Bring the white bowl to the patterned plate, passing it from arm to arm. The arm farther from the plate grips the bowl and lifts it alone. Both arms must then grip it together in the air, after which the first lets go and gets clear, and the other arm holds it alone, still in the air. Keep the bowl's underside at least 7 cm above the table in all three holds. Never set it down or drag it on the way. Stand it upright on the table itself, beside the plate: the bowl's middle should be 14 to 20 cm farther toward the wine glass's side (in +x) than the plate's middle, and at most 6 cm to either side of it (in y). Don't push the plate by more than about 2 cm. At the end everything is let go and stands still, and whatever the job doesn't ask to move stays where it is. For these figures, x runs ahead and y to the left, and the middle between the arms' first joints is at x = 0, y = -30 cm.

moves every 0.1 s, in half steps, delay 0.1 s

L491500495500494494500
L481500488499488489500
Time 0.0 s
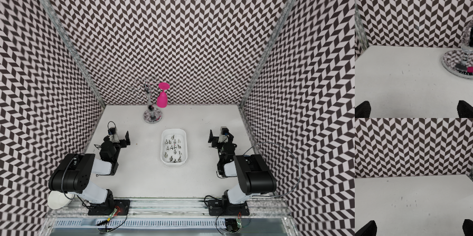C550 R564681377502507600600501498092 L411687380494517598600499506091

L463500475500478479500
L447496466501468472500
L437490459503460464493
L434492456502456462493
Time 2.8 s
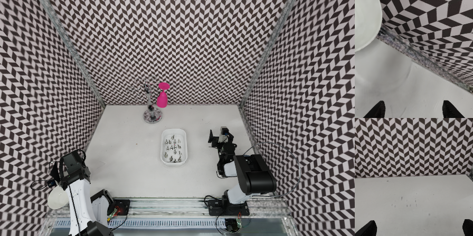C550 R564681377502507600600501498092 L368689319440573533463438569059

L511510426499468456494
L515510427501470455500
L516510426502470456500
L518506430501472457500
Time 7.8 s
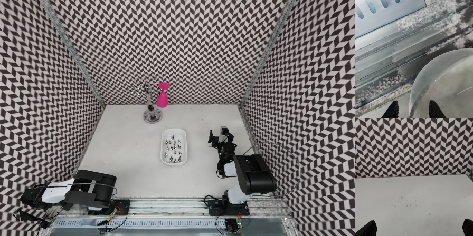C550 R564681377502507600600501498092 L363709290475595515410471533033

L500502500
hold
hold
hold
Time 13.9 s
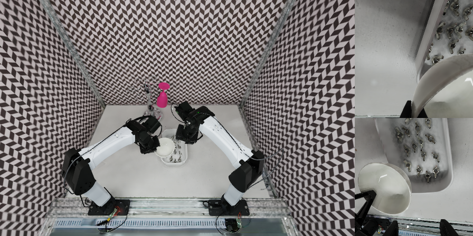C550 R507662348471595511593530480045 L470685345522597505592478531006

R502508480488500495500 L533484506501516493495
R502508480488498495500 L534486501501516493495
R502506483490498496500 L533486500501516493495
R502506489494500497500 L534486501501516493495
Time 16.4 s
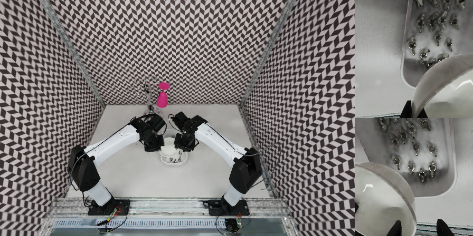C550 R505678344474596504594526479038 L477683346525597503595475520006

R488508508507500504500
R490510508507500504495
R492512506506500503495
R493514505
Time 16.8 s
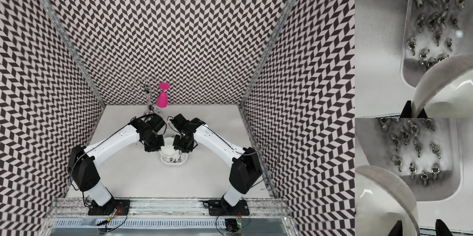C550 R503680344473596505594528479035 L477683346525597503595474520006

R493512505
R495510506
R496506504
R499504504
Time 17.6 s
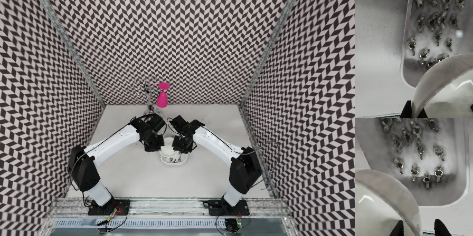C550 R502682345472596506594529480034 L477683346525597503595474520006

hold
hold
hold
hold
R500498500500500500466
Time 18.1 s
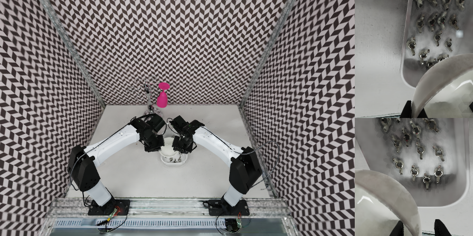C550 R502683345472596506594529480034 L477683346525597503595474520006

R500498500500500500466
R500498500500500500488
R501498499500496500493
R501498499500496500493
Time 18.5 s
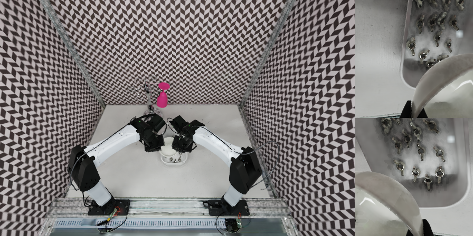C550 R502683345471596507593530478007 L477683346525597504595474520006

R501498499500496500493
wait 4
L499500499499500501531
L499500499499500501531
L500500500500500500522
R493496505502506504494
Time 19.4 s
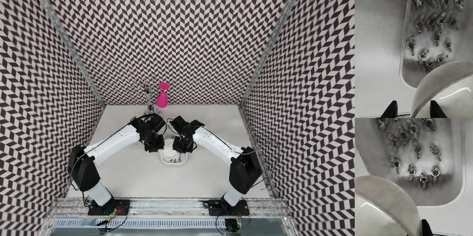C550 R503683344473596505595527482006 L477683346526597504595474520035

R492496509502508504494
R492496509502508504494
R493496507502508504494 L491484498
R493496507502506504494 L487468496
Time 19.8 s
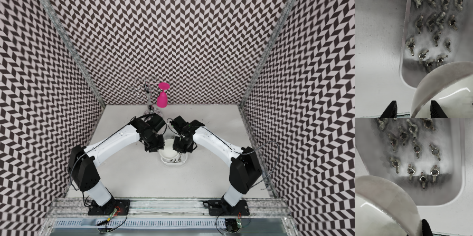C550 R503683344473596505594527481006 L477683346526597504595474520035

R495498506 L480442495
R497498503 L476426491
L458424486497498503500
L442428480494494503500
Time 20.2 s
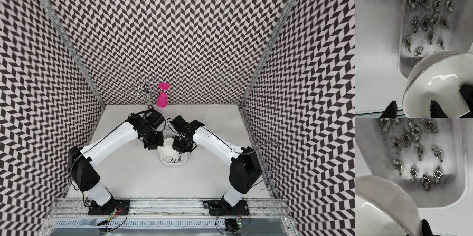C550 R502683345472596506594529479006 L477675347527596505594473519035

R513500501500506500494 L422444473494490503500
R527500503500514500494 L413454467496486502500
R550500505500526500494 L408470465496484502500
R570496509500536500494 L408486462496484502500
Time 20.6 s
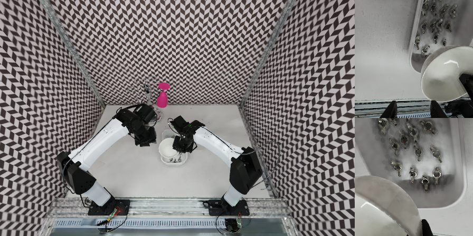C550 R504683345472596507593529476006 L467666346526596507593473525035

R581494514501544499494 L415502466493484502500
R586494516501548499494 L423504468493486502500
R586498516501548499494 L444502476494490500500
R589502516500548497494 L458502478497494500500
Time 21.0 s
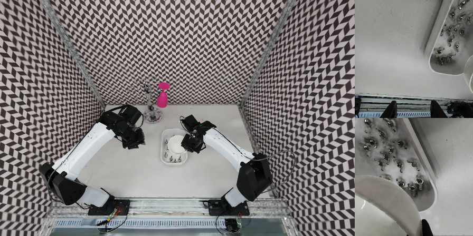C550 R516683347473596512585529455006 L454664343524597508591474534035

R589502516500548497494 L476502481
R589502516501550496494 L486504482
R590502514501550496494 L492502488
R590502514501548496494 L492502488
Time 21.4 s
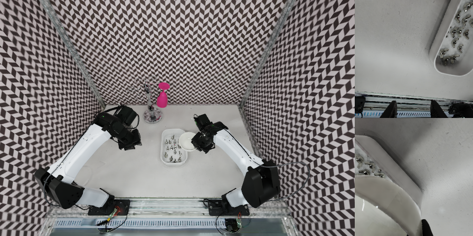C550 R530682350477596518570529435006 L451664342524597509590474535035

R590502514501548496494 L492502488
R590502514500548494494 L492502488
R588502513498548496494 L494502489
R590504511498548496494 L497500492
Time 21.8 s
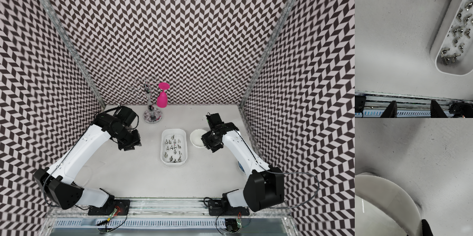C550 R544682353482596523550529419006 L450664341524597508590474535035

R592504508498548496494 L498500496
R591504507498548493494
R591504510498548493494
R591504510498548493494
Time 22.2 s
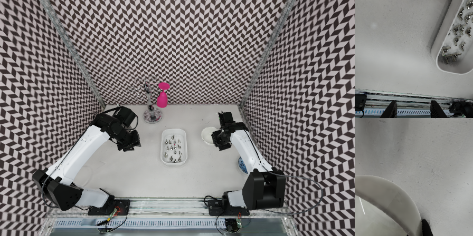C550 R558682355489596526527528408006 L450664340524597508590474535035

R593506511498550496494
R593510514497550494494
R590514517497540494494
R590516520497530494494
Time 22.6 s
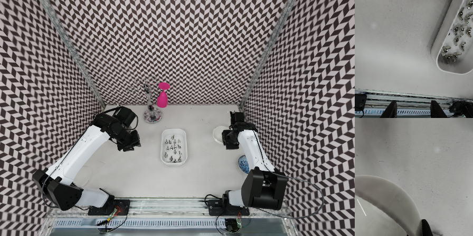C550 R571683356496596528502528404006 L450664340524597508590474535035

R590518523500518494494
R589518524501508493494
R585526523501498493494
R579532523501492496494
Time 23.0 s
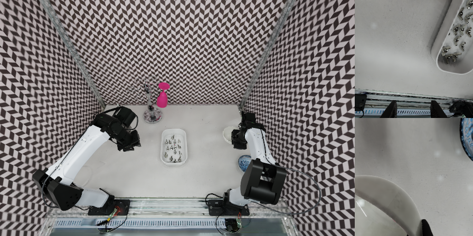C550 R586686358501596526488526404006 L450664340524597508590474535035

R571544524501490496494
R565552524501490496494
R549560523503490497494
R535564518503490497494
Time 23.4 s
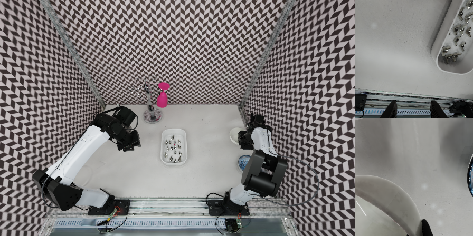C550 R597693360502596527488527404006 L450664340524597508590474535035

R522562509500490497494
R512556505499492499494
R507548504499494499494
R506544503
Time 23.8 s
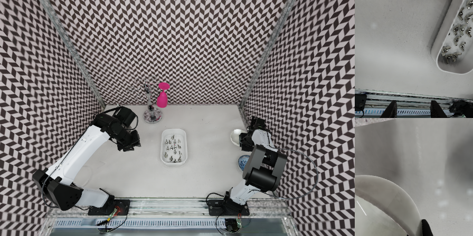C550 R600700361502596527490527404006 L450664340524597508590474535035

R504540501
R504538498
R503532497
R501530496
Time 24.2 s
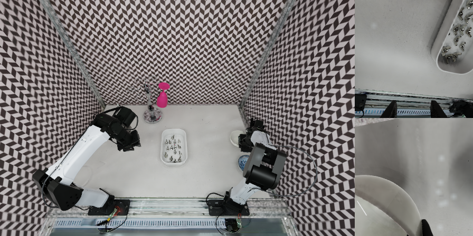C550 R601704362502596528491528405006 L450664340524597508590474535035

R501532496
R500536494
R501532493496496502494
R500526492496496502494
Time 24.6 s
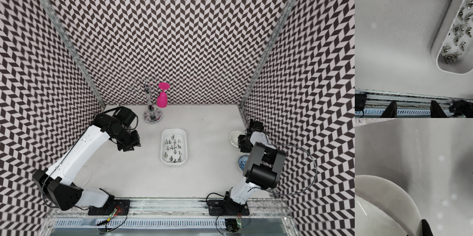C550 R601706362502596529491529405006 L450664340524597508590474535035

R500520494
R500518494494496500494
R498518493494496500494
R500518492494496500527
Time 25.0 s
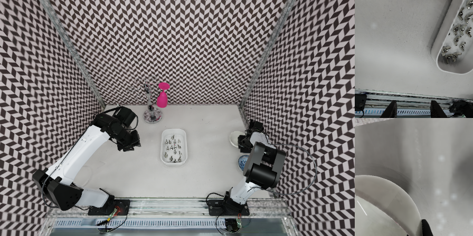C550 R601707362502596529491529405006 L450664340524597508590474535036

R498516493494496500527
R498512493496498502520
R497514489493500502500
R497510489
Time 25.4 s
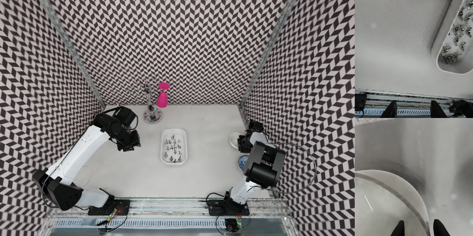C550 R601708363502596529493529405032 L450664340524597508590474535036

R498508490
R497504492
R498504493
R498502496
R498502496
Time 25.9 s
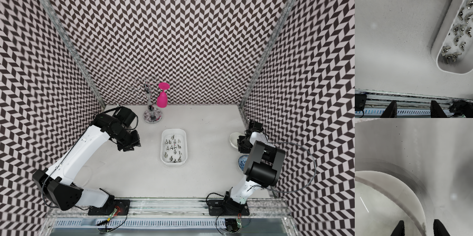C550 R601709362501596528493528404032 L450664340524597508590474535036

hold
hold
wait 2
R501478493
R501458487
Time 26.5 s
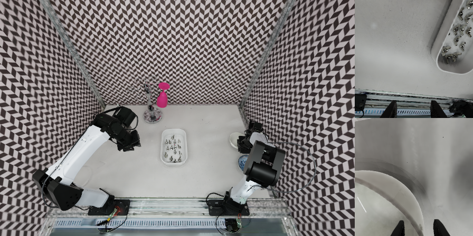C550 R601709362501596527492527404032 L450664340524597508590474535036

R501432482
R502404486506500497500
R505386488510498495500
R502386486510498495500
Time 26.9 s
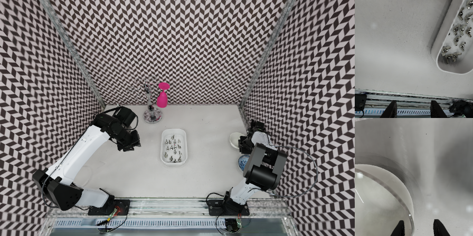C550 R601703358500597525491525404032 L450664340524597508590474535036

R498398479504496498500
R495408476
R495434482
R495456487
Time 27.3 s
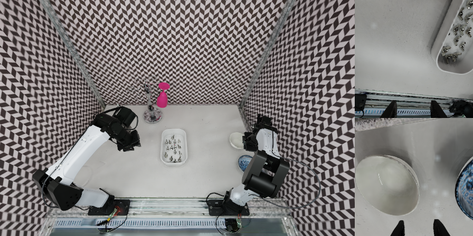C550 R601690356501597526491526404032 L450664340524597508590474535036

R495470493
R499474501507498498500
R500472506508498497500
R502474510510498495500
